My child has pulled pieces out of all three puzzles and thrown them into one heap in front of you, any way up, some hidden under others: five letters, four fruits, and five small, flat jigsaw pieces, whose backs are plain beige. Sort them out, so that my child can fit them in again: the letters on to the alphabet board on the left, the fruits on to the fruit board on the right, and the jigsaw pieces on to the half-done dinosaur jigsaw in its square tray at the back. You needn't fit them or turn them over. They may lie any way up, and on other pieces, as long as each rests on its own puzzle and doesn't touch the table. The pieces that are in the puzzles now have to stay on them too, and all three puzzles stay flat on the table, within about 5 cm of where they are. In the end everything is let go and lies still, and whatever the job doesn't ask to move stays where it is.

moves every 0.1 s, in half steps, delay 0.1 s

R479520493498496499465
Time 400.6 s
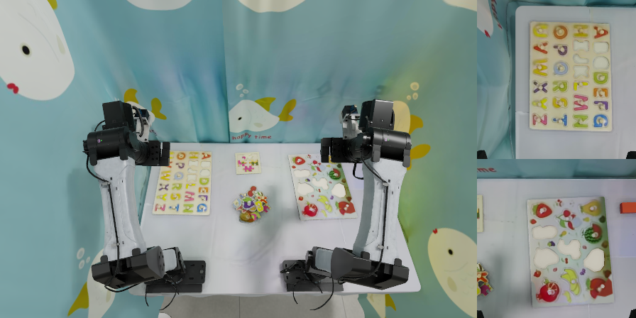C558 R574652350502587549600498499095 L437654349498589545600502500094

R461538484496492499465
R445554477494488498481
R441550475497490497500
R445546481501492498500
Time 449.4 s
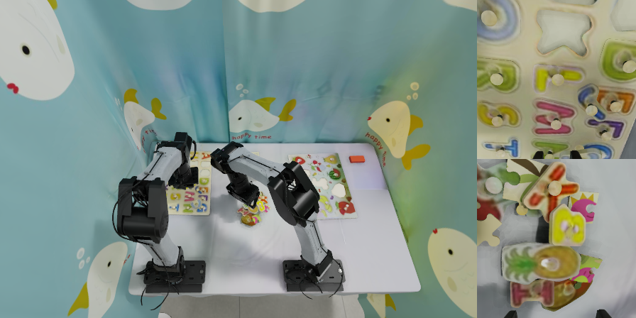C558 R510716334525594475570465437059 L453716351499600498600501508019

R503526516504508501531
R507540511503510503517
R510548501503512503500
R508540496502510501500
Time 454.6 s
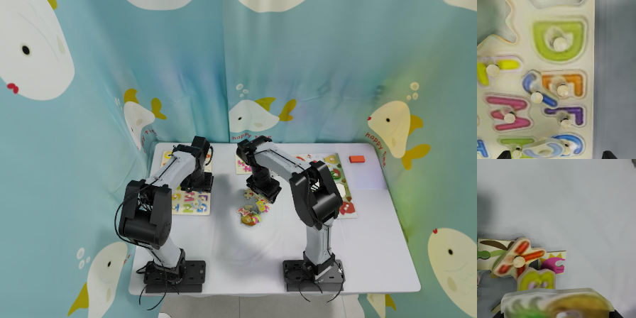C558 R530714341517596478572472436065 L468716347497600502599503485062

R575512545509470516490 L574500477514538513500
R577512546510468514490 L574502475513536513500
R577512548510468514490 L574498477514536513500
R577510546512468515490 L573498479514536513500
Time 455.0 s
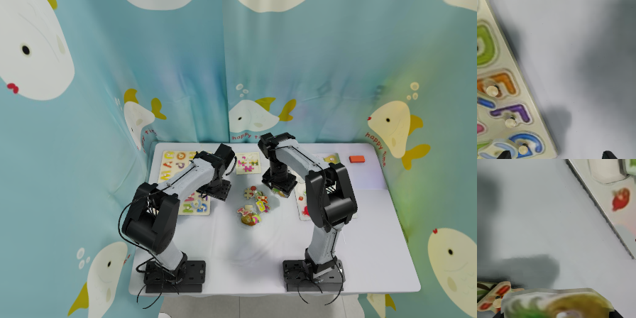C558 R545714347512598483581480445065 L484716342493599509591510460062

R577510546512468515490 L574498481514536515500
R577510546512468515490 L577500486514536515500
R577510548513468513490 L580500489513536517500
R577510548514468513490 L579502487511536518500
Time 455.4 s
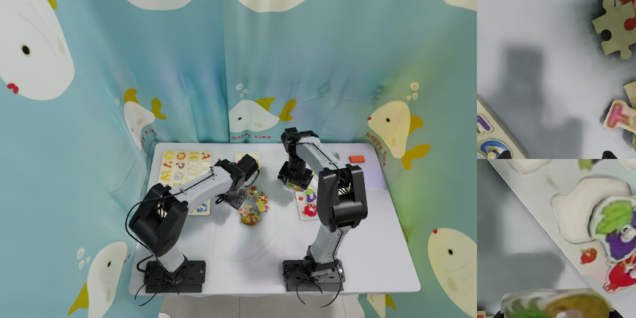C558 R557714351509599487587486453065 L496715339491598516581517444062

R575516547514466513490 L577502484510536520500
R572522548516466514490 L574502483510538520500
R555540544514468513490 L565502482509536522500
R536554538514472515490 L554502485507532522500
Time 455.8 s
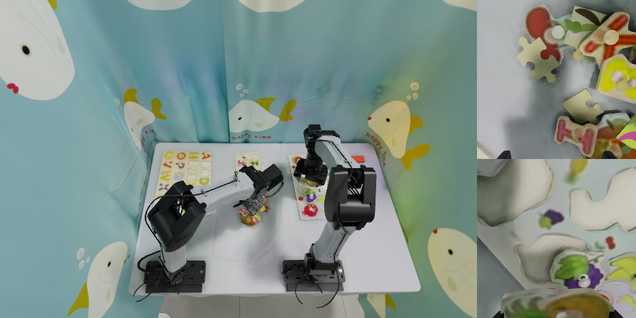C558 R571715356506600494593493464065 L513715335488597523566525429062

R519564530510476514490 L543502487508528520500
R507556522507482511490 L522504493505518516500
R499544521507488509505 L515504494505516516500
R495532520506492508500 L515502494504516514500
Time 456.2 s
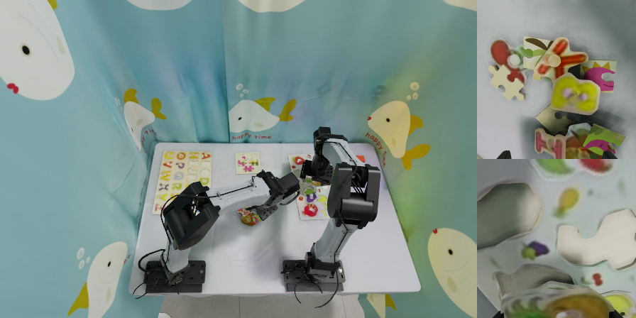C558 R573720358504600496596495472065 L518715334486596526558529424062

R494530517504496508500 L516504495504516514500
R495530513504498508500 L516504491504516514500
R496530511502500507500 L513506494504514512500
R496530511502500507500 L510506495504512512500
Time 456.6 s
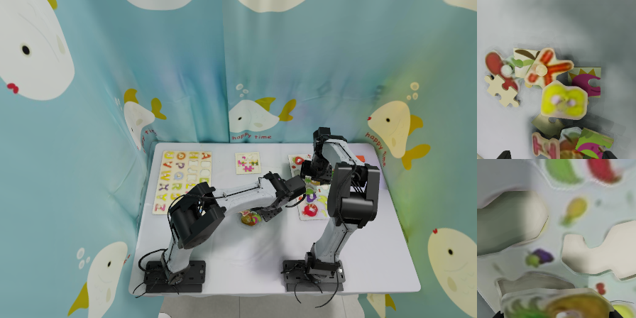C558 R573721358503600497596496474065 L522715333485595527553531421062

R497530509502502507500 L510504495504512512500
R497532509502502507500 L512504496504512512500
R497530508502502507500 L508504496503510510500
R496528507502502507500 L501506498503506510500
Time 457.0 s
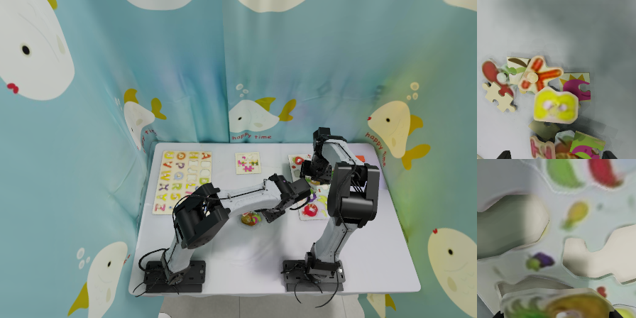C558 R573721359503600497596496474065 L525715332484594529549533419062

R496528507500502506500 L496506499501504509500
R496526507500502506500 L496506499501504509500
R496526507502502507500 L496506499502504507500
R496522505 L496506499502504507500
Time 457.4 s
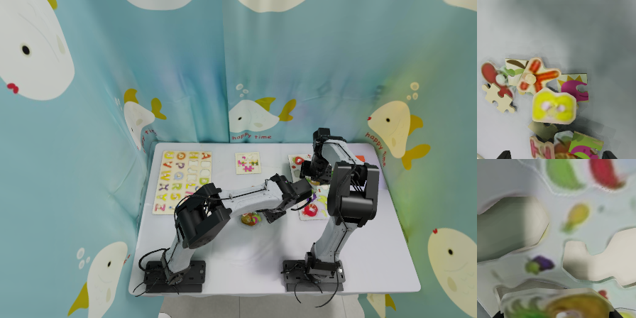C558 R573723359502600497596497474065 L524715332483594529548533419062

R499512504 L496506499502504507500
R498504506 L496504499
R498502506
R499500502
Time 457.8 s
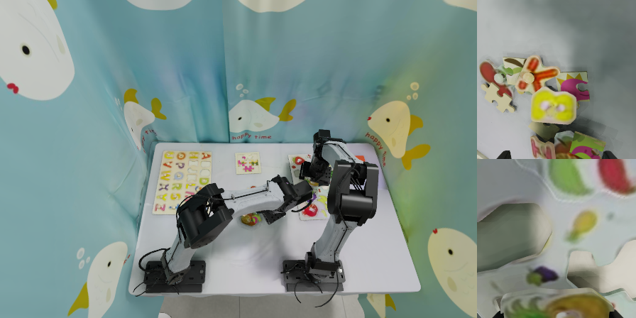C558 R573725360500600498596499473065 L524716332481594530546535418062

hold
hold
hold
R501498498498500499514 L493524508
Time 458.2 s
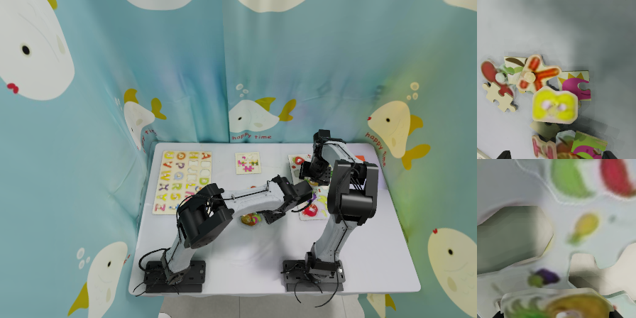C558 R573725360500600498596499473065 L524716332481593530545536418062

R501498498498500499511 L484550516499498497500
R501486498498500499507 L480564516
R501474498 L481568519
R499452491 L490552518
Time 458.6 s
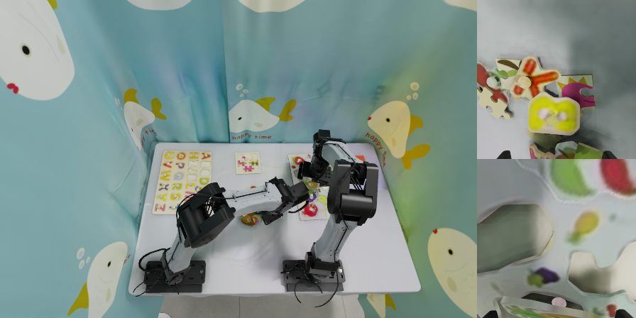C558 R573724359500600497596499473077 L521723334480593529545536418062

R497432484 L497540514
R497440484 L499528510
R499450491 L497522508
R501466498 L494520504
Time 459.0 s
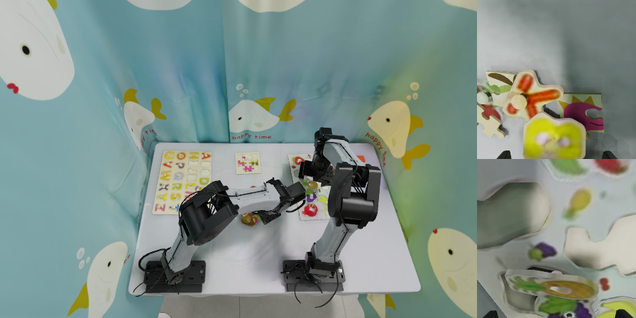C558 R573719357500600496596499473077 L522725335482593530545536418062

R500476500 L491518501
R499478502 L490516499
R501478504507500498500 L490516499
R500480506507500498500 L490514499497498501463
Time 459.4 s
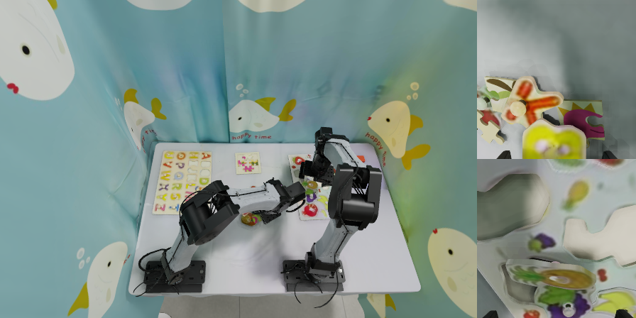C558 R573718356500600496596499473077 L521727335481593530545536418054

R502484507 L494510500498500499463
R501492504 L498506499498500499479
L501504498498500499488
L503494497499500497488
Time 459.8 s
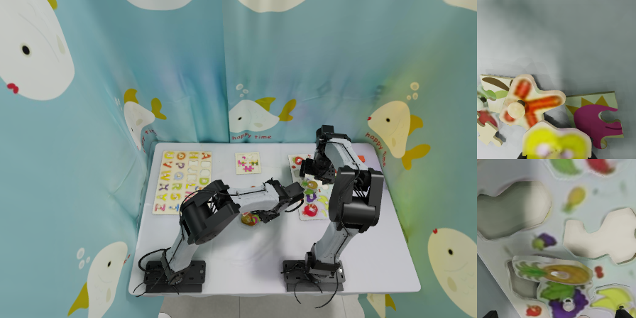C558 R573716357500600498596499473077 L521727336481593530545536418038

L506484494499500497488
L504468495
L503456497
L505452498
L501446503
L500444506
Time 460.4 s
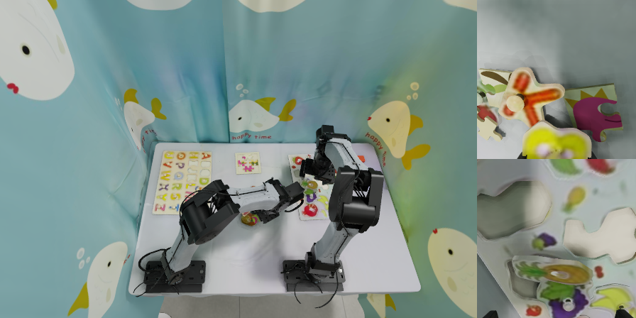C558 R573716357500600498596499473077 L520726335479594528545535418038

L497442509504500495490
L499440510504500493490
L499442508504500493490
L501444511504500493490
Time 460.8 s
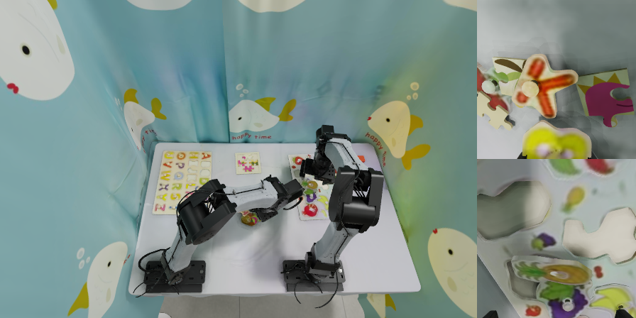C558 R573716357500600498596499473077 L518724336478594528545535418038

L501444509504502493490
L504450508504502493490
L506454506505502491490
L509456505505500491490
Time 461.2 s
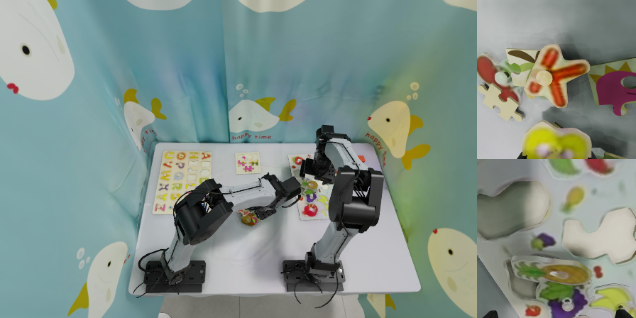C558 R573716357500600498596499473077 L517722336478594528545535417038

L509460505505500491490
L509462505504500493490
L509462505504500493490
L509464505504500493490
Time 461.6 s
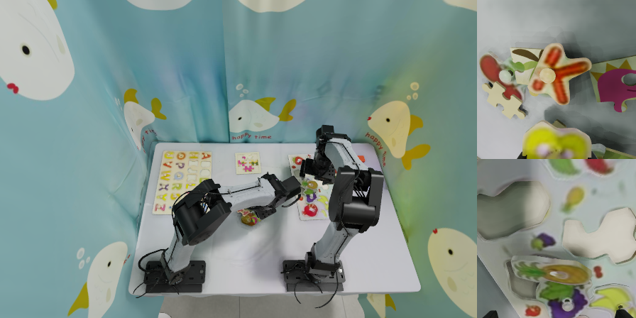C558 R573716357500600498596499473077 L517720336480594528545535418038

L508474503504500495490
L504490501
hold
L501504498
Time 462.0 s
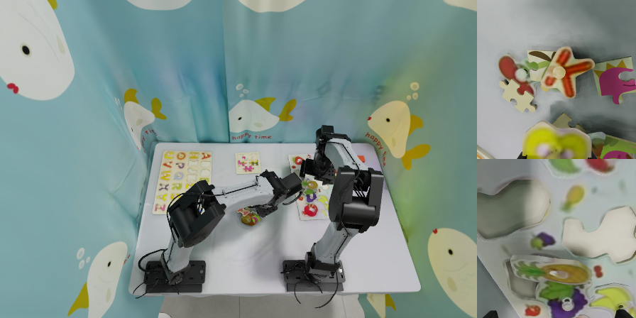C558 R573716357500600498596499473077 L518716337482594530546535418038

L500504500
L502504501
L502504501
L502504501
L500506500
L500506500
L500506500
L500506500
L498506499
L498506499
L498506499
L498504499
L497502501
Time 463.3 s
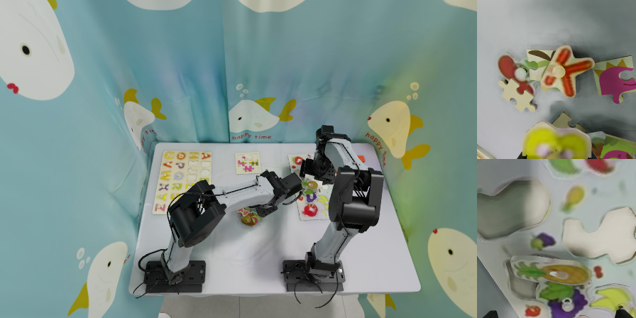C558 R573716357500600498596499473077 L518716337482594530546535418038

L497500501
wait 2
L476500513496504499490
L451500525491506497490
L429500535487508495490
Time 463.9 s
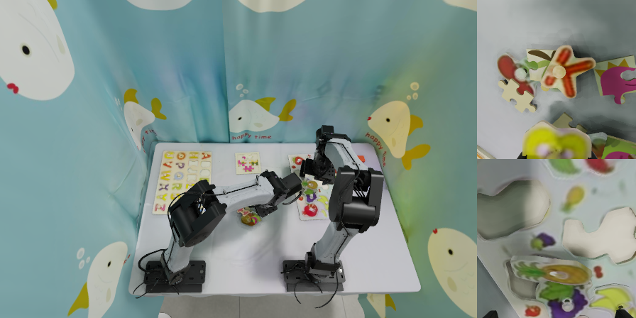C558 R573716357500600498596499473077 L516718338480594529545534418038

L424492537486510491490
L433482534487516487490
L442482533488520485490
L441488530486520485490
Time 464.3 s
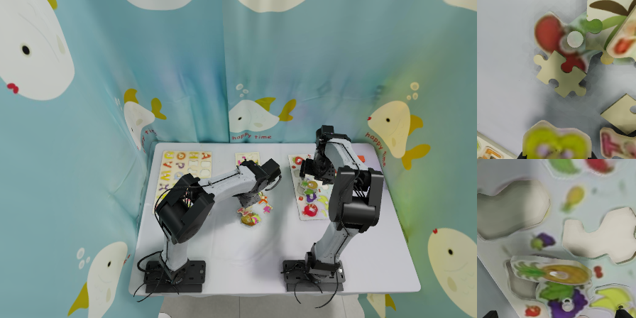C558 R573716357500600498596499473077 L500718347481596521544527415038

L439492530486520487490
L439492530486522487490
L442490529486522485490
L442488529488522485490
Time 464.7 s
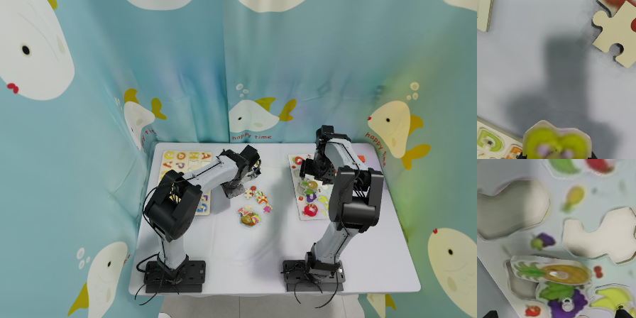C558 R573716357500600498596499473077 L489718352484598515542520411038

L442488529488522485490
L442488529488522485490
L443486531489522483490
L446484534489522483490
